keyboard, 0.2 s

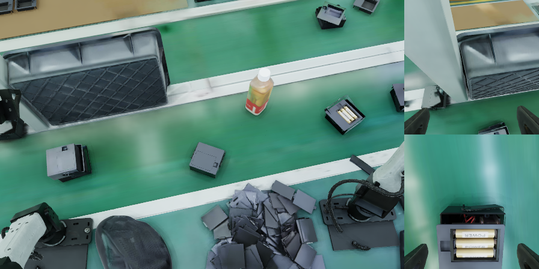R 664 817 539, 26 96 0, 6 -1 -100, 94. L -484 586 382, -5 56 82, 100 0 7, 94. Camera 884, -2 90 43, 100 2 0

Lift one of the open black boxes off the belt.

R> a1 f4 s1
